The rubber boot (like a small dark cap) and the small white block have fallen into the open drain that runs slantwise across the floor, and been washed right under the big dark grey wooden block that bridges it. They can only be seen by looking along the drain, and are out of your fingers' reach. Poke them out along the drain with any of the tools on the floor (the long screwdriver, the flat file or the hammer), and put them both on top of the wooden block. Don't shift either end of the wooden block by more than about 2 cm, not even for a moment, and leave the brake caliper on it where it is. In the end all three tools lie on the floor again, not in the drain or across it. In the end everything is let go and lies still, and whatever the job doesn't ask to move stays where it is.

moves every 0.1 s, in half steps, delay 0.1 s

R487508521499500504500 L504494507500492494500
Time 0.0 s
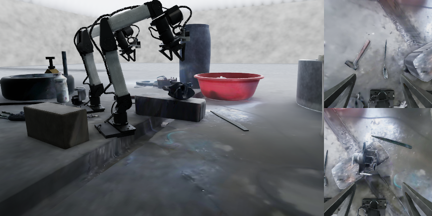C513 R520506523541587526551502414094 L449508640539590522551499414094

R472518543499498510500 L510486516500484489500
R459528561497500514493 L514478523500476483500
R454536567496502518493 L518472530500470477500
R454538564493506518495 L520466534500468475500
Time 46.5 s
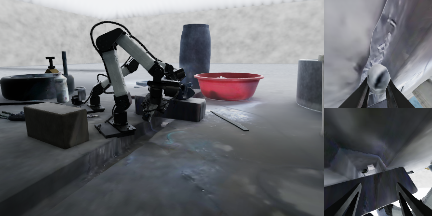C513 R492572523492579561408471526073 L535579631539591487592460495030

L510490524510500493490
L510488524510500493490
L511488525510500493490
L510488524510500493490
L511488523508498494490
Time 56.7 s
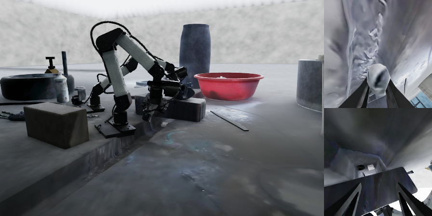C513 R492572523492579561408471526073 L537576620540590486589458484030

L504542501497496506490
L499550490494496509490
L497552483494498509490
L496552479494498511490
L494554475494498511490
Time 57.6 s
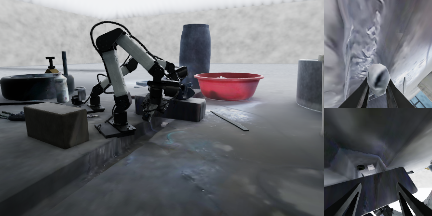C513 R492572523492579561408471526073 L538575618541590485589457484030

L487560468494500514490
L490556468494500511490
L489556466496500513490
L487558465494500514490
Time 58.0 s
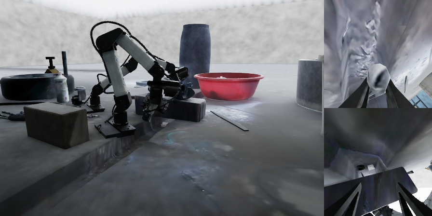C513 R492572523492579561408471526073 L538576614539591484589458483030

L487558465496500513490
L486558466494500514490
L484560468494500514490
L486556466493500513490
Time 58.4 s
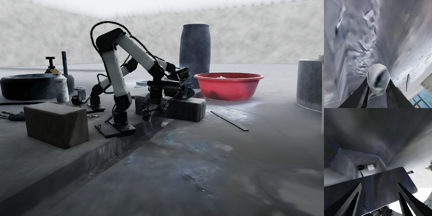C513 R492572523492579561408471526073 L538577610538591483589459481030

L484558465494500514490
L483558472496498513490
L484556473496498513490
L486554475496498513490
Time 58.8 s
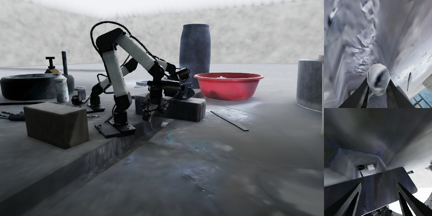C513 R492572523492579561408471526073 L537579606535592482590461480030

L491546477496498510490
L490546476496500510490
L490546473496500510490
L490546473496500510490
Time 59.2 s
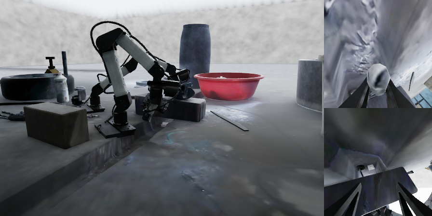C513 R492572523492579561408471526073 L537579604535592481590461480030

L490546479496500510490
L489548483496498510490
L489546489496498510490
L490546490496498510490
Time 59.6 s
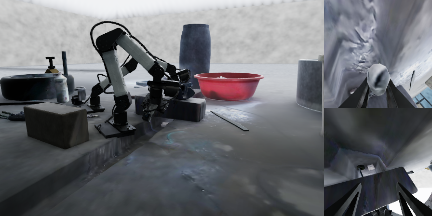C513 R492572523492579561408471526073 L537579603535592481590461479030

L490546490496498510490
L490546490496498510490
L489546492497498508490
L490542490497498508490
L493532493497500506490
L503514497
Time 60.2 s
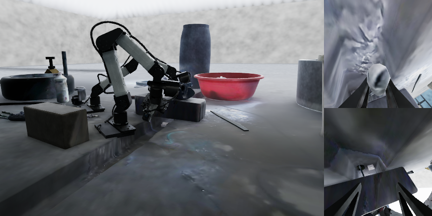C513 R492572523492579561408471526073 L535584602531593480592466480030

L506498500
L508494500
L508492500
L508492500
L506494500
L506494500
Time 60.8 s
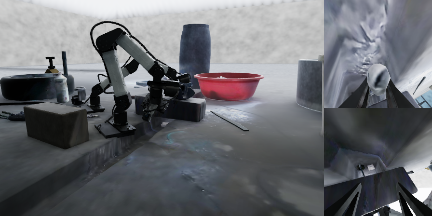C513 R492572523492579561408471526073 L535586601530593480592466481030

L506494500
L503494500
L501494501
L501496501
L497494503497498500490
L492494506494496503490
L489492511494494503490
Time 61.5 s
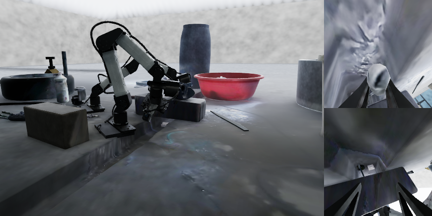C513 R492572523492579561408471526073 L535586601531593479592465481030

L486492511493494504490
L486492511494494503490
L486492514494494503490
L486492526497490503490
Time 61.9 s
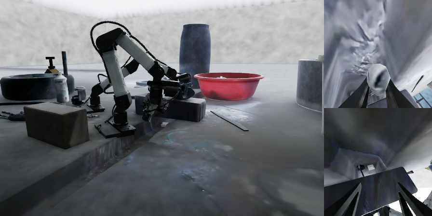C513 R492572523492579561408471526073 L535586601530593478592465481030

L489484537499488501490
L490478550501486501490
L490472558504486499490
L490468561506486497490
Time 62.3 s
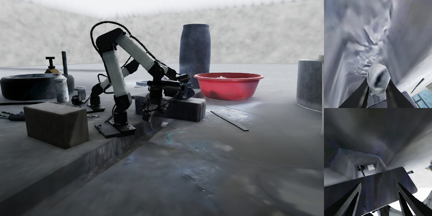C513 R492572523492579561408471526073 L534587605530593478593466485030

L490464561507486496490
L493456561510486496490
L497448565513486493490
L500440568513486490490
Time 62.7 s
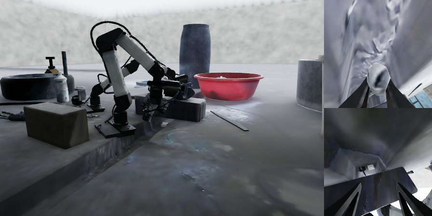C513 R492572523492579561408471526073 L533588610530593478594467489030

L500436574513486490490
L502436575516486490490
L503440568518486490490
L503442557517490491490
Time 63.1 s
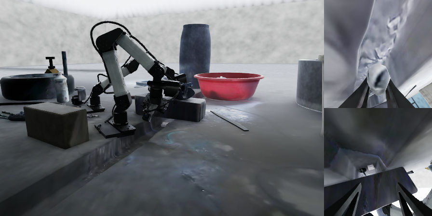C513 R492572523492579561408471526073 L532587616532593480594466493030

L503452548518492493490
L506458545517492494490
L504460544517492494490
L506464542518492496490
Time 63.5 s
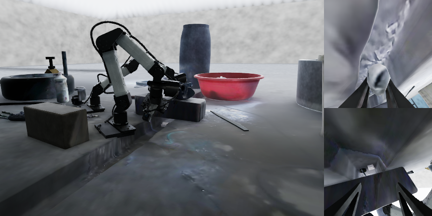C513 R492572523492579561408471526073 L533586618533593482594466493030

L507470541518492496490
L507474541520494497490
L507478538520494497490
L507478538517494497490
L506480537517494497490
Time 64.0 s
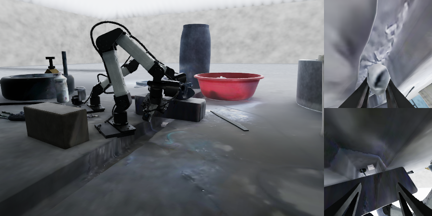C513 R492572523492579561408471526073 L533586618533593483594466493030

L507480535517494497490
L507480535517494497490
L507480535517494497490
L507480535517494497490
L506482534516494499490
L503486531514494500490
L499490527513496501490
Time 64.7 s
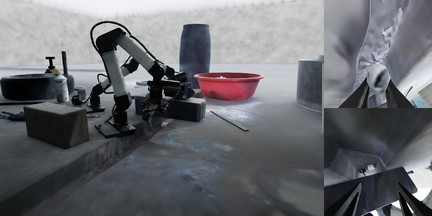C513 R492572523492579561408471526073 L534584620535593486593464493030

L494498523510496501490
L493500518507496501490
L494500517507498501490
L493500516507498501490
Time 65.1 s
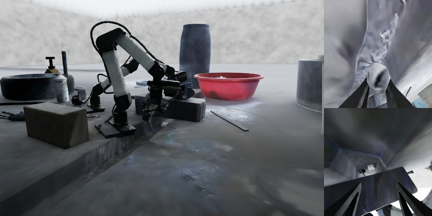C513 R492572523492579561408471526073 L535584620535593488593464493030

L493500516506498503490
L493500513
L494500511
L496500507
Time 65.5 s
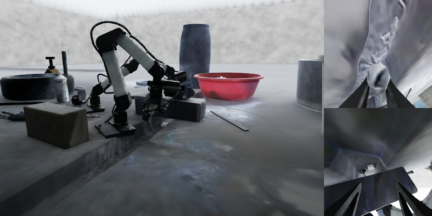C513 R492572523492579561408471526073 L534584622535593489593465493030

L496500501
hold
L497498494
L499498493
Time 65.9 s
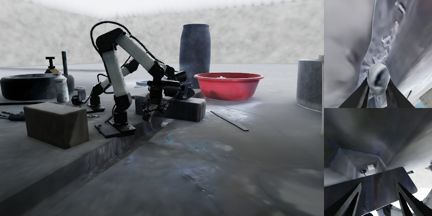C513 R492572523492579561408471526073 L534584623534594492594465494030

L499498493
L499498493
L499498493
L499498493
L499498493
L496490493496502499490
L494482492
L491476492494500497490
L491474489492498497490
L490476484489498497490
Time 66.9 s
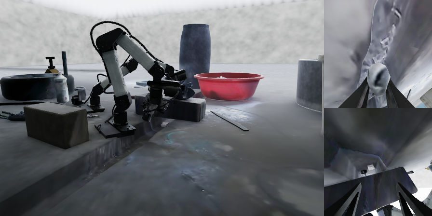C513 R492572523492579561408471526073 L533581625535593494593465492030

L494474477487498496490
L497482472486500497490
L503486466484500496490
L503490463482500496490
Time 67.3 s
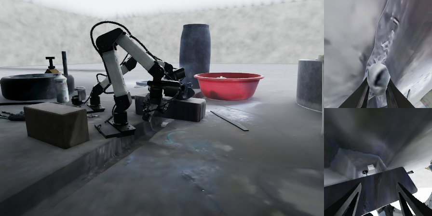C513 R492572523492579561408471526073 L532579627535594497593465492030

L504492462482500496490
L504490462482500496490
L507490462482500496490
L508490463482500496490
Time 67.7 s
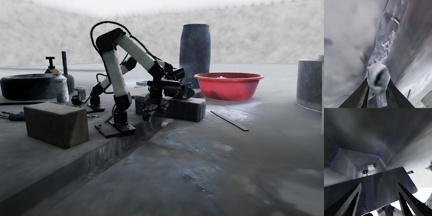C513 R492572523492579561408471526073 L531579627535594497593465492030

L507492465482500496490
L506494469484500496490
L504494476486502497490
L504496482492502497490
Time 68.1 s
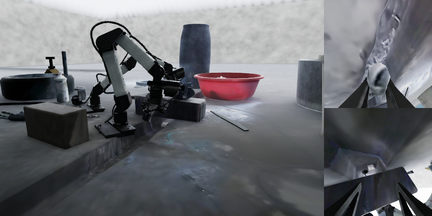C513 R492572523492579561408471526073 L531578625536593493593464495030

L504498487494502497490
L504500493
L504500496
L503500497
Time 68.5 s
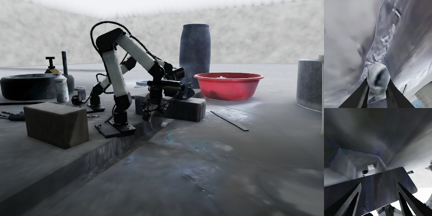C513 R492572523492579561408471526073 L532578624536593490593463496030

hold
hold
hold
hold
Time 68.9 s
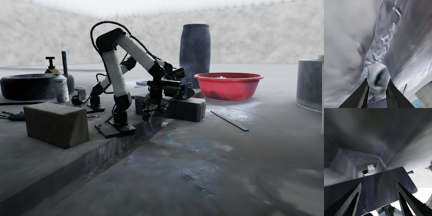C513 R492572523492579561408471526073 L532578623536593490593463496030

L503498503
L504498504
L503494523503498497490
L500490542506496497490
L497484559507492496490
L497476574510492493490
L496470586511490491490
L495466591514490491490
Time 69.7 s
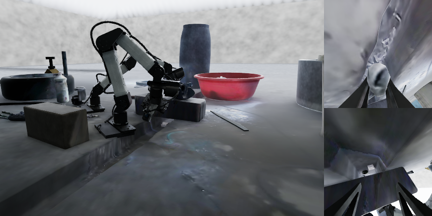C513 R492572523492579561408471526073 L531577627537593491593463498030

L495466588517490491490
L493470583517492491490
L490472583517492494490
L488476583517492494490
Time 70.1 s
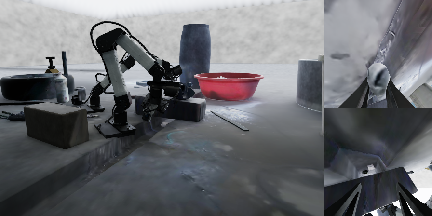C513 R492572523492579561408471526073 L530573637541591495591459501030

L489484571514494497490
L495494562516494499490
L497500557517496500490
L504506549517496500490
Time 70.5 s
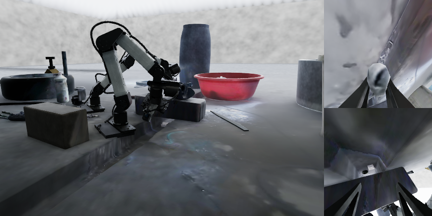C513 R492572523492579561408471526073 L528572644542591499591458502030

L507512549517498500490
L509518545516498501490
L510524544514498503490
L510524541513498501490
